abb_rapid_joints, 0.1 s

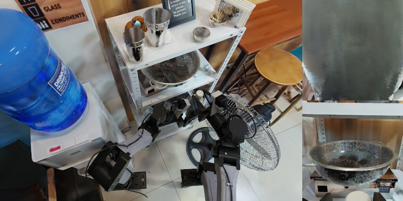R joints -14 33 42 0 -38 3, 258 -147 -116, 90 41 11, 41 -91 2, 48. L joints -41 83 40 42 34 -2, 262 -147 -257, 27 -96 -4, -96 -27 3, 61. Camera -83 47 458, 50 0 -87, -5 -100 -2
T_ROB_R: MoveAbsJ [-13.8,32.8,41.8,-0.5,-37.5,3.4], vmax, fine, tool0;
T_ROB_R: g_MoveTo 47.9;
T_ROB_L: MoveAbsJ [-40.6,82.7,39.8,41.6,33.5,-1.5], vmax, fine, tool0;
T_ROB_L: g_MoveTo 60.9;

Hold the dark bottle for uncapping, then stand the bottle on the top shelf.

T_ROB_R: MoveAbsJ [-24.6,29.4,44.1,-8.7,-48.8,6.3], vmax, fine, tool0;
T_ROB_R: g_MoveTo 48.2;
T_ROB_L: MoveAbsJ [-39.4,83.9,39.6,44.5,35.7,-1.1], vmax, fine, tool0;
T_ROB_L: g_MoveTo 20.8;
